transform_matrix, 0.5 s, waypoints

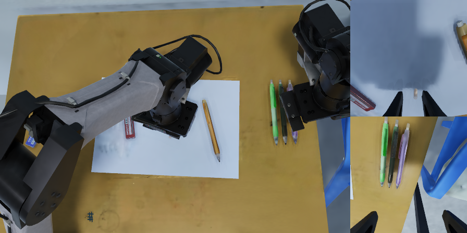R 267 -184 102, 0 -1 -100, 23 -97 1, 92. L 275 90 25, -1 0 -100, -37 -93 0, 28. Camera -6 15 871, 34 7 -94, 1 -100 -7
right matrix: 0.974 0.228 -0.005 0.267 0.228 -0.973 -0.012 -0.184 -0.008 0.011 -1.000 0.102; gripper: 0.092
left matrix: 0.928 -0.371 -0.006 0.275 -0.371 -0.928 0.004 0.090 -0.007 -0.002 -1.000 0.025; gripper: 0.028

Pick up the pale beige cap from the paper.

right matrix: 0.973 0.229 -0.014 0.265 0.229 -0.973 -0.013 -0.185 -0.017 0.009 -1.000 0.102
left matrix: 0.929 -0.370 -0.013 0.273 -0.370 -0.929 0.011 0.091 -0.016 -0.005 -1.000 0.025; gripper: 0.027
